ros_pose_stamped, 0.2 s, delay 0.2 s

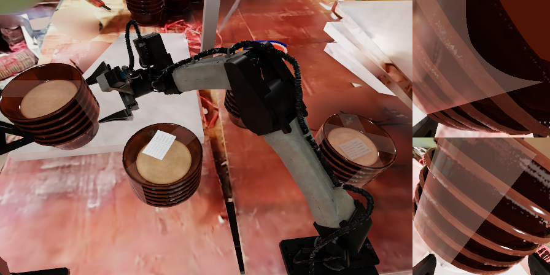R 372 182 135, -30 94 -19, 76 35 55, 94. L 282 307 126, 27 -91 -31, -66 -41 63, 94. Camera -88 -3 554, 61 -13 -78, -13 -99 7
right_pose: {position: {x: 0.3725, y: 0.1816, z: 0.1349}, orientation: {x: -0.253, y: -0.729, z: -0.511, w: 0.380}}
right_gripper: {position: 0.0940}
left_pose: {position: {x: 0.2825, y: 0.3066, z: 0.1257}, orientation: {x: 0.779, y: -0.223, z: 0.313, w: 0.496}}
left_gripper: {position: 0.0940}

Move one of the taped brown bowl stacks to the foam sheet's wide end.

right_pose: {position: {x: 0.3747, y: 0.1544, z: 0.1716}, orientation: {x: -0.251, y: -0.704, z: -0.562, w: 0.353}}
left_pose: {position: {x: 0.3567, y: 0.2458, z: 0.1603}, orientation: {x: 0.722, y: -0.263, z: 0.313, w: 0.558}}
